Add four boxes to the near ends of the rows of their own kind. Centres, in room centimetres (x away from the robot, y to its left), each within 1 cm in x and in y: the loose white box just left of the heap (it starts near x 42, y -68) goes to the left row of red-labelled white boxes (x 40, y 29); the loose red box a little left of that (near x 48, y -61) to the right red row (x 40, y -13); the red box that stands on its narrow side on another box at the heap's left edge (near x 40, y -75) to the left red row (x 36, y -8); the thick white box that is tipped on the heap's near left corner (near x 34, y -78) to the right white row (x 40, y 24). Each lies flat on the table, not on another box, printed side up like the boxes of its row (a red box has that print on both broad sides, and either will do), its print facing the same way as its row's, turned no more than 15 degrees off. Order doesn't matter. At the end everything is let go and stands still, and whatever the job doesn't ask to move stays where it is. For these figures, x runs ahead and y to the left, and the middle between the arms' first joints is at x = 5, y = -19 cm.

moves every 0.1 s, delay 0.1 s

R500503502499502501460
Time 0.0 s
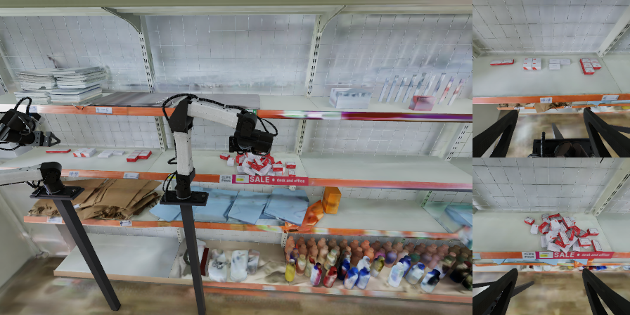C529 R511600473507554584600498493094 L278601487508553584600497493094

R499507504498504501460
R498513507497508503477
R497514509496511503500
R499514513495514502500
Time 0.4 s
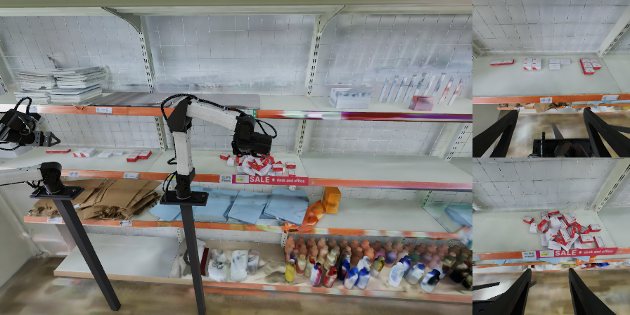C529 R510605475509556582599502488053 L278601487508553584600497493094

R502515513494517502500
R505517514495520502500
R508516514495521501500
R510515514496523501500
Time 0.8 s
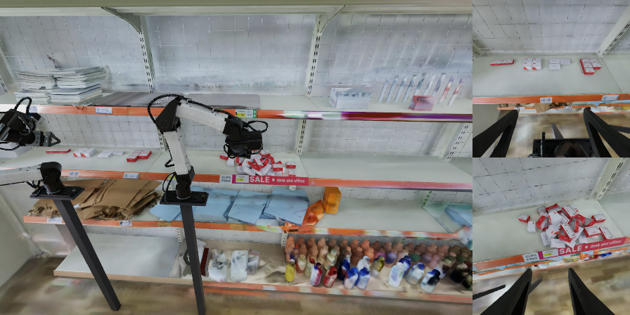C529 R506613480517562577596507474053 L278601487508553584600497493094

R512513515497524500500
R513511516498526499500
R513510517499527498500
R514507517500528497500
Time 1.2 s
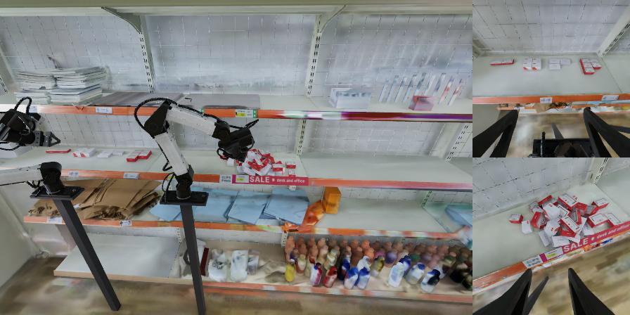C529 R503621487526567569589510456053 L278601487508553584600497493094

R516505518501530495500
R516503519503532494500
R516502519505533492500
R517499518507535491500
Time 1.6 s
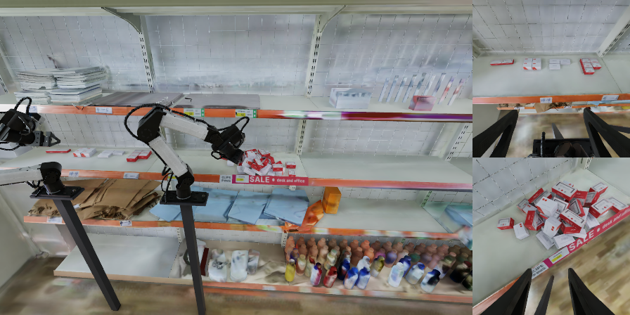C529 R500629494538571560578511438053 L278601487508553584600497493094

R519496518509536489500
R520491519511537487500
R520488519513538486500
R523487520514538485500
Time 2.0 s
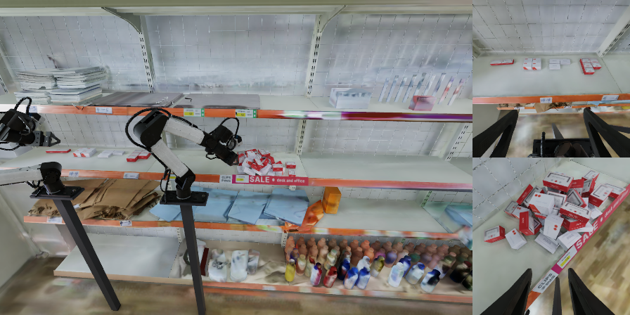C529 R497635502553569549561509421053 L278601487508553584600497493094

R525490520515537485500
R525487512514530487500
R528485509513524487500
R529483508513519488500
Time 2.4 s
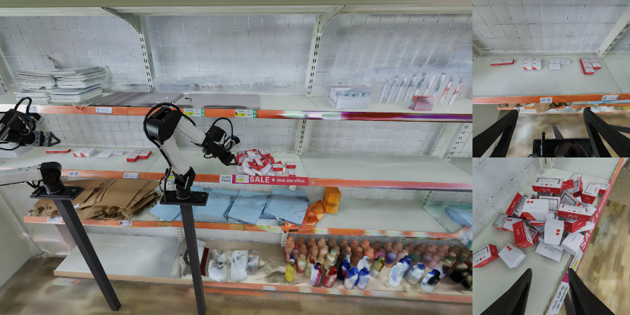C529 R500638507567564538543508410053 L278601487508553584600497493094

R527487510511515489500
R524486512510511490500
R521481513510509490500
R520479513510507491500
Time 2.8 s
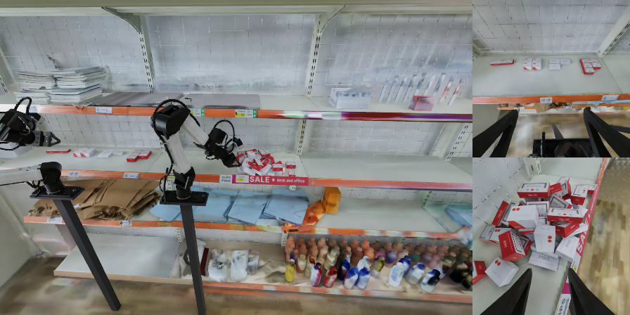C529 R504642508571563531534508406053 L278601487508553584600497493094

R520479513510505491500
R521479514509505491500
R522479514509504491500
R520478514509504491500
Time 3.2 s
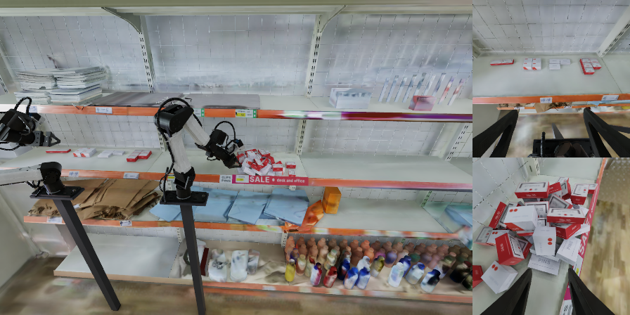C529 R505643509572562531533509406053 L278601487508553584600497493094

R519476512509504491500
R517476511508504492500
R517476510508504492500
R516477509508504492500
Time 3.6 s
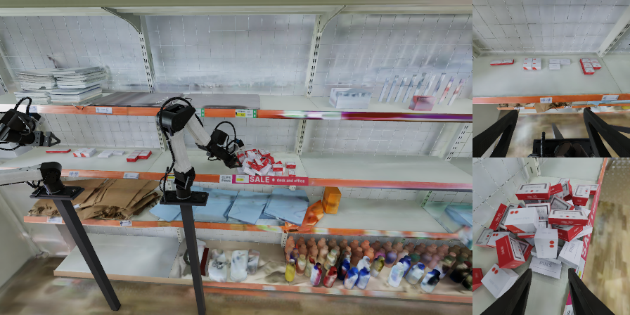C529 R506643510572561532533510406053 L278601487508553584600497493094

R515478508507504493500
R515479508507504493500
R515479508507504493500
R515479508507504493500
R515479508507504493500
R515479508507504493500
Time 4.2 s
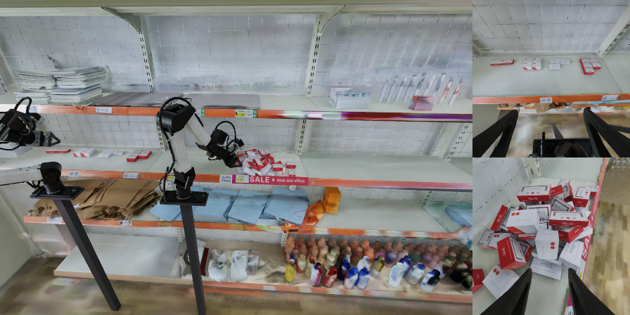C529 R506642510573560533533510406053 L278601487508553584600497493094

R513481506506503493500
R509486504505503495500
R505492501503502497500
R503495500
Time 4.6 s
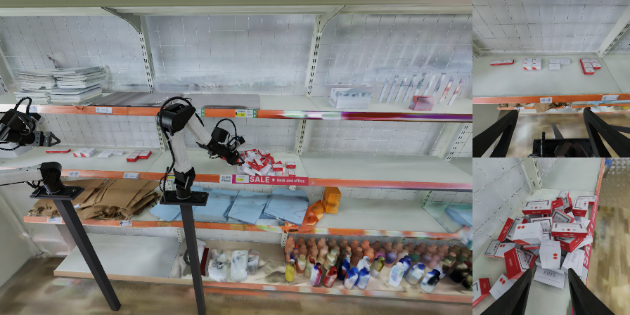C529 R509639512576556534532513406053 L278601487508553584600497493094

R503496500
R502496500
R502497500
R502497500
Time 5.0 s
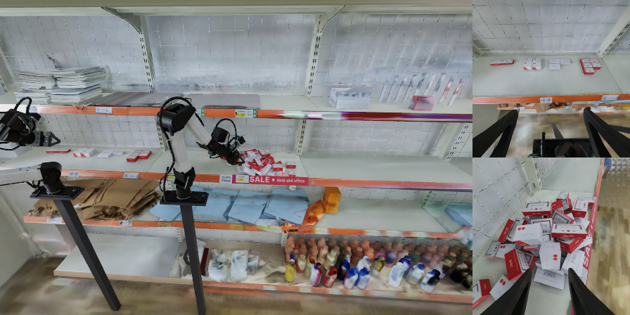C529 R509638512577555534532513406053 L278601487508553584600497493094

R502497500
R502497500
R502497500
R502497500
R501498500
R501498500
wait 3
R502502501499501500500
R505504503498501499500
R507506504497501499500
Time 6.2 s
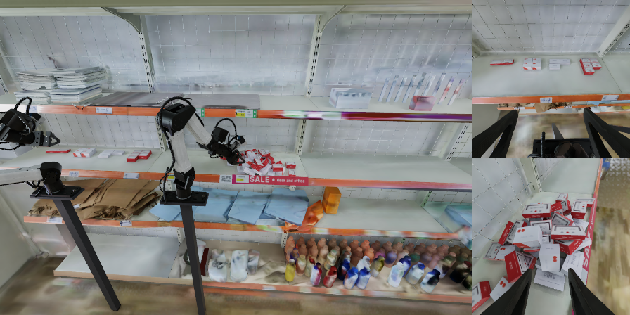C529 R510638512577554533531513406053 L278601487508553584600497493094

R507507504496501498500
R511508505497500498500
R513508506
R511506505
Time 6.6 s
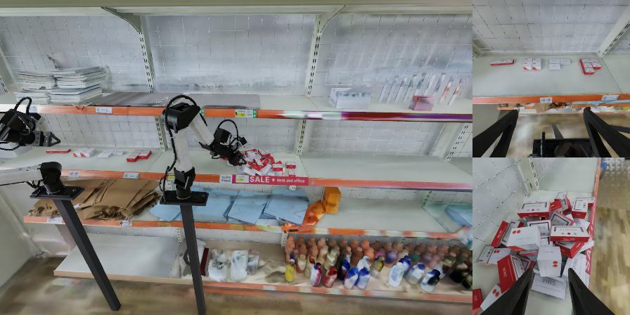C529 R513642514578555530528511405053 L278601487508553584600497493094

R510504506
R508503507499497499500
R508505507499497499500
R506505506498496500500
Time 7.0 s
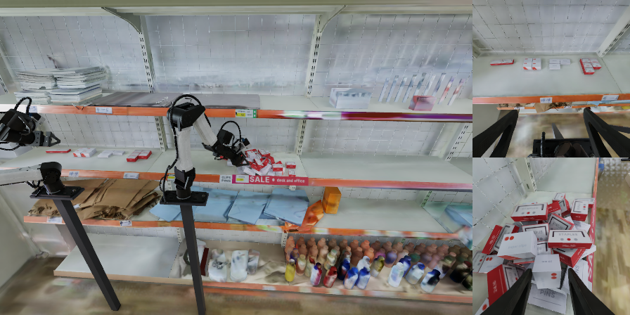C529 R517643514579554528527511404053 L278601487508553584600497493094

R504506506498496500500
R504506507499496500500
R503506508499495500500
R502505507499495501500
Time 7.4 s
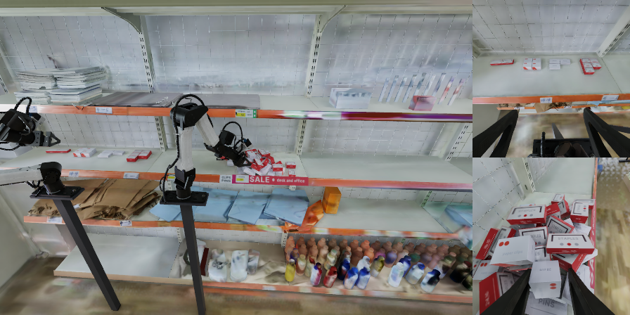C529 R519644515580553528526511404053 L278601487508553584600497493094

R501504506499495501500
R500503505499495501500
R498504505498495501500
R497504504498495501500
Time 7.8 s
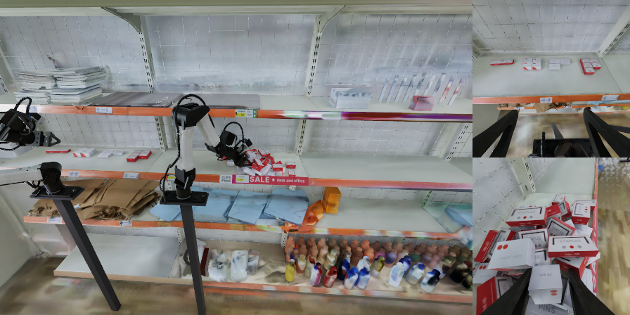C529 R520644515580553528527511404053 L278601487508553584600497493094

R497504504498495501500
R497504504498495501500
R497504504498496501500
R497504504498496501500
R497504504498496501500
R497504504498496501500
R497505504498496501500
R497504504498496501500
R497503503499496501500
R497501503499497501500
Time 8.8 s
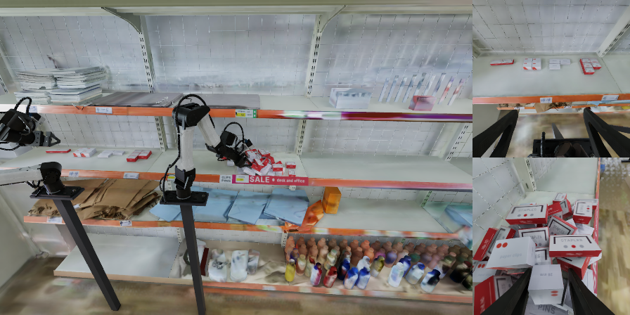C529 R520645516579554529528510405053 L278601487508553584600497493094

R498501503
R498501502
R498501502
R497502501
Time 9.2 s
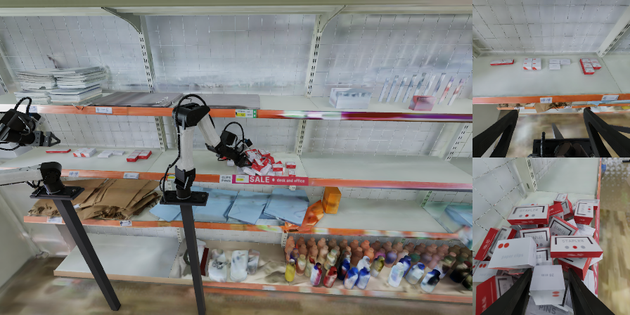C529 R520645516579554530529510405053 L278601487508553584600497493094

R497502501
R497502501
R497502501
R497502501
R498502501
R498502501
R498502500
R498502500
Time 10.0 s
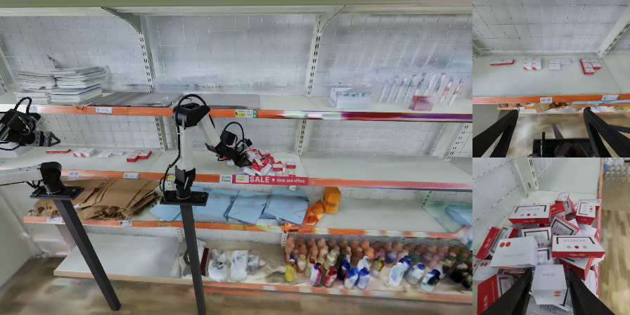C529 R520645516579554530530510405053 L278601487508553584600497493094

R498502500
R499502500500500500460
R499502499499500500460
R499502499499500500467
R499502499499500500470
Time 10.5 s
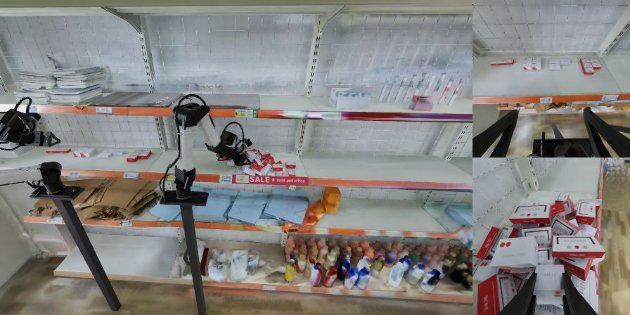C529 R520645516578554531530510405031 L278601487508553584600497493094

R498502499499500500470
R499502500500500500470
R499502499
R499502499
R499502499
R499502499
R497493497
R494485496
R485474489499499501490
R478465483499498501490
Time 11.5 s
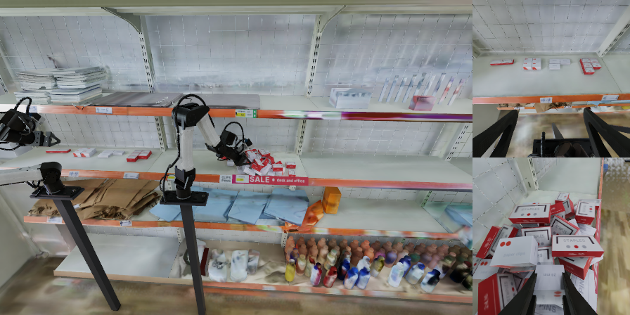C529 R519643516578554530530510405031 L278601487508553584600497493094

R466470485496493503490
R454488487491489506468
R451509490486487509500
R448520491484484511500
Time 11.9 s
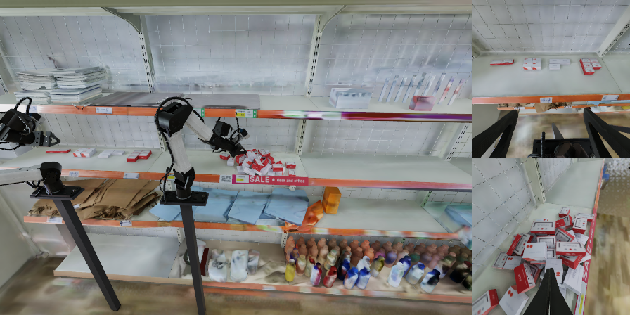C529 R510629515577552538538510408000 L278601487508553584600497493094

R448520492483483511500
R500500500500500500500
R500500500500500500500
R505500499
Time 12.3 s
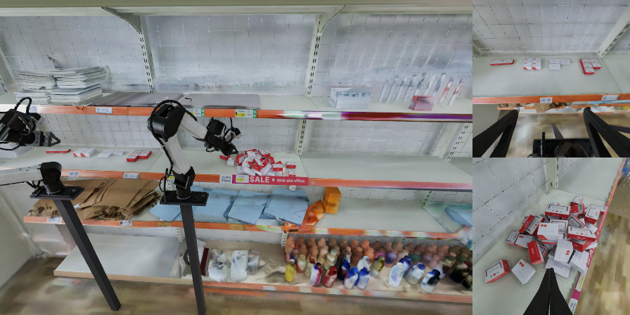C529 R504631515571558540545506411000 L278601487508553584600497493094

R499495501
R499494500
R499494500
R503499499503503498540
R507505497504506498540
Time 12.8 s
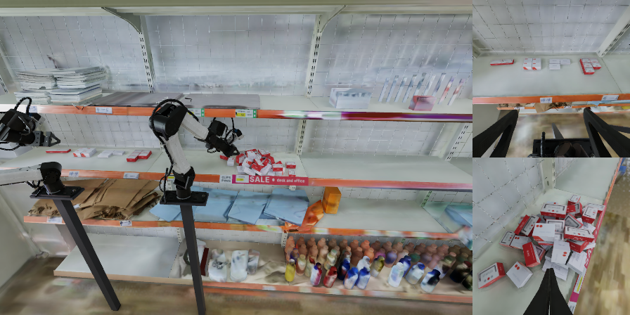C529 R504631515571558540545506411015 L278601487508553584600497493094

R510509496505509497537
R511515493504511498513
R509515491504511498506
R509511491505511498500
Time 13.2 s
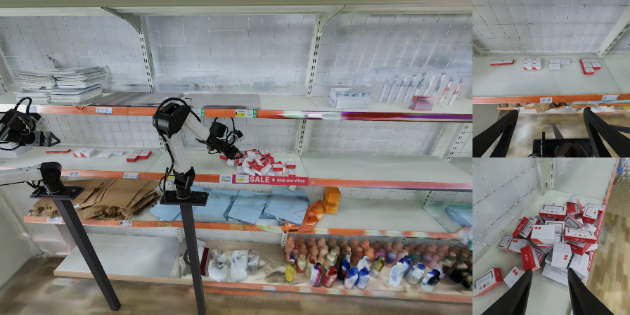C529 R506635516573557538542507409052 L278601487508553584600497493094

R507507491505510498500
R507507491504509498500
R507508489503509498500
R507511489503509498500
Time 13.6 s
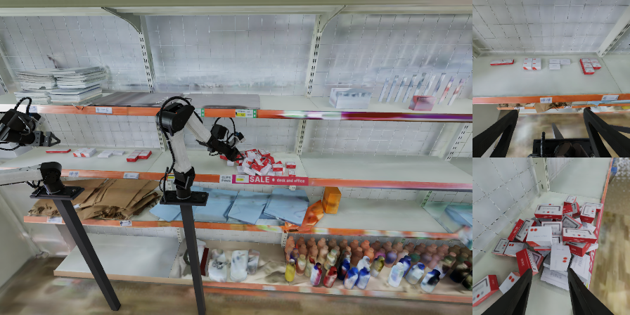C529 R508636516576554536538509408052 L278601487508553584600497493094

R506510488503509499500
R505508489502508499500
R503504490502507499500
R502504490502506499500
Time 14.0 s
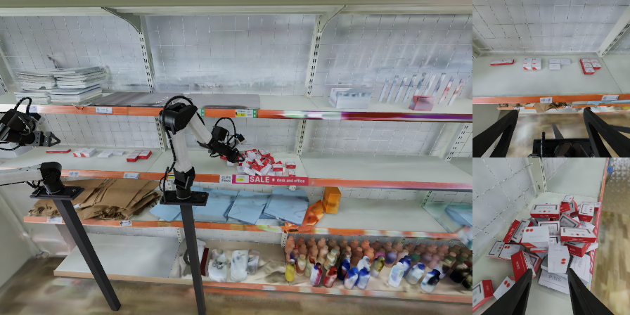C529 R509637516577553535535510407052 L278601487508553584600497493094

R502504490501506500500
R501505490501505500500
R501506489500505500500
R501506489500505500500
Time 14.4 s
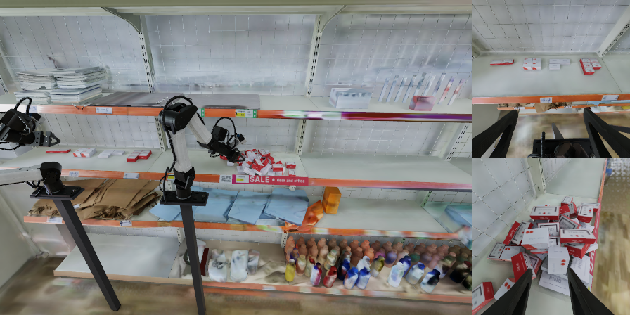C529 R510637516578552535534510407052 L278601487508553584600497493094

R501506489500505500500
R500506489500505500500
R500506489500505500500
R500506489500505500500
R500506489500505500500
R500506489500505500500
R500505491500504501500
R501502495501503500500
R501500498
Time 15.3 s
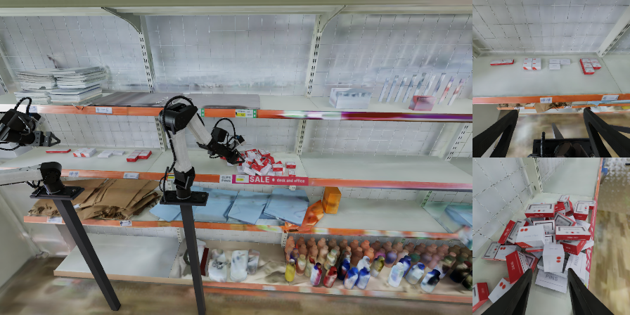C529 R509638514579553532531510406052 L278601487508553584600497493094

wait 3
R500502499
hold
R503503500
R505504500
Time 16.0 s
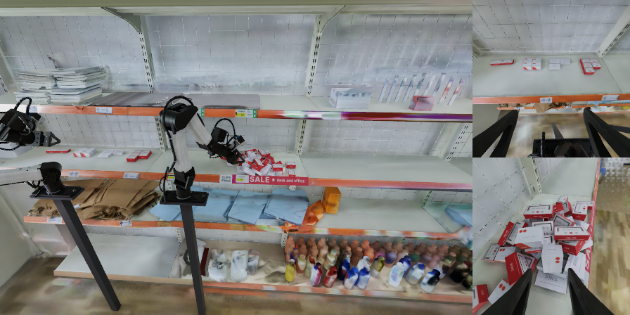C529 R510638514579552532530511405052 L278601487508553584600497493094

R507505501
R507505503499499500500
R510506507
R513505509
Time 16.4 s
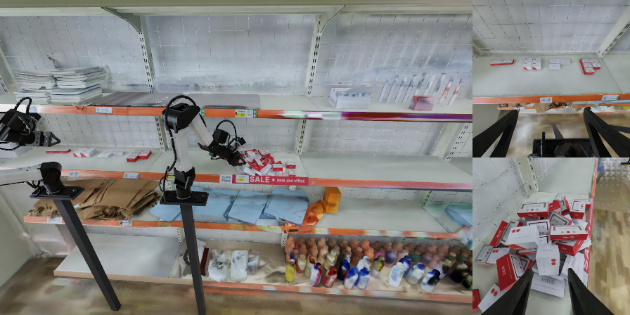C529 R512642512580553529528510404052 L278601487508553584600497493094

R512501511501497500500
R512496515502496499500
R512492518503495498500
R513493518503495498500
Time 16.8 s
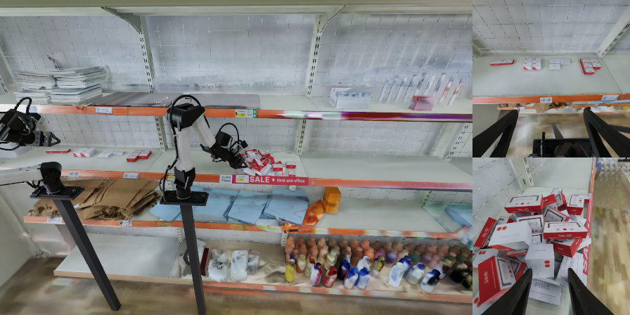C529 R514645512579555527526509404052 L278601487508553584600497493094

R512493516503495498500
R512493516502495498500
R512493516502496498500
R511492516502496497500
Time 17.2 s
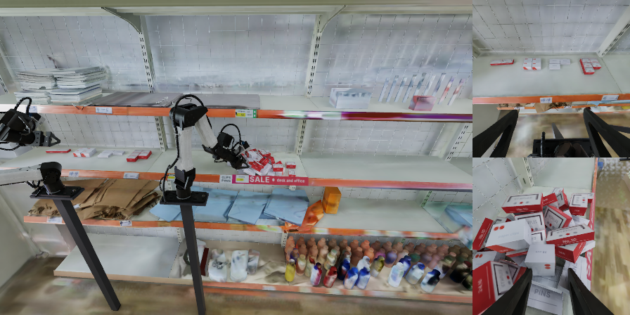C529 R516647513579555527527509404052 L278601487508553584600497493094

R509492515503496498500
R508492513502496498500
R507492513502496498500
R507492513502496498500
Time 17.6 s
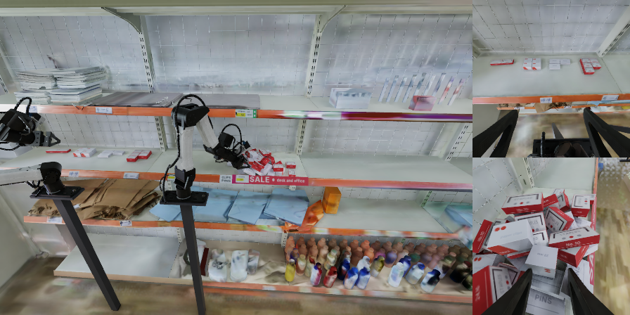C529 R517647514579554527527509404052 L278601487508553584600497493094

R506492512502496498500
R506492512502496499500
R505492511502496499500
R505492512502496499500
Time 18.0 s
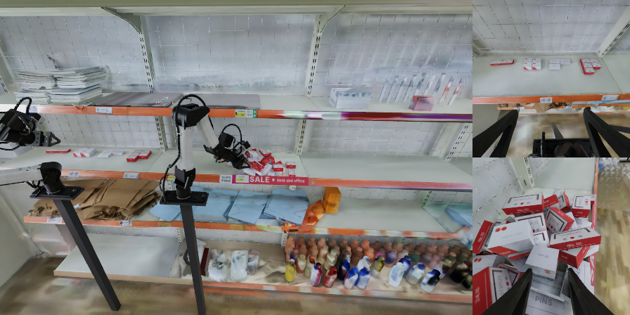C529 R517647514579554528527510404052 L278601487508553584600497493094

R505492511501496499500
R505492511501496499500
R505492511501496499500
R505492511501496499500
R505492511501496499500
R504493510501497499500
R501498506
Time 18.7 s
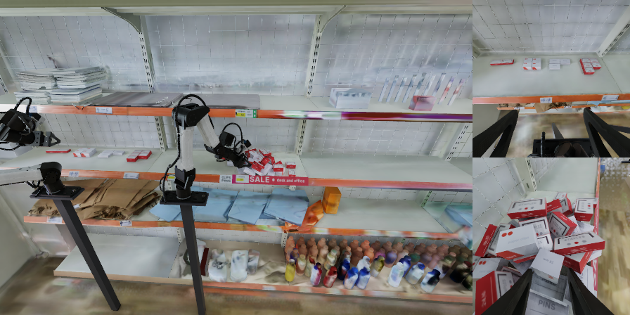C529 R519644516580552530529511405052 L278601487508553584600497493094

R498502502
R497504500
R497503500
R498503500
R498503500
R498503500
R498503500
R498503500
R498503500
R498503500
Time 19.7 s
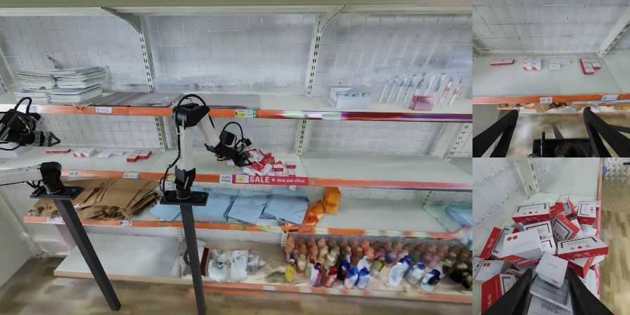C529 R519644517579552531530511405052 L278601487508553584600497493094

R498503500
R498503500
R500502498499501500505
R501502497500503500505
R503502497500505500500
R504501497500506500500
R505501498500506499500
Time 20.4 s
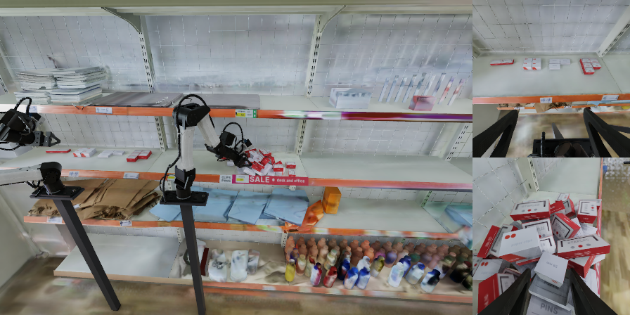C529 R520645517579553530529510405056 L278601487508553584600497493094

R504501498500506500500
R502503497500505500500
R501502497500504500500
R501502496500504500500
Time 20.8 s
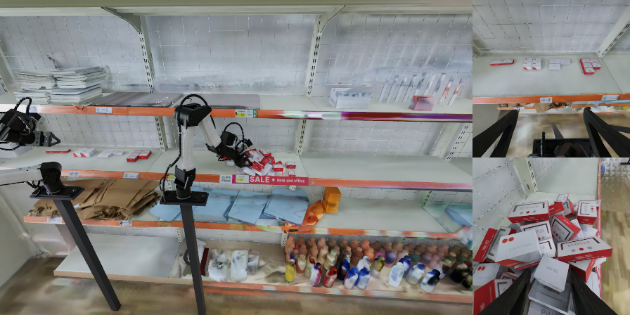C529 R521646517580553529528510404056 L278601487508553584600497493094

R501501497500504500500
R501501497500504500500
R501500497501504500500
R501500496501504500500
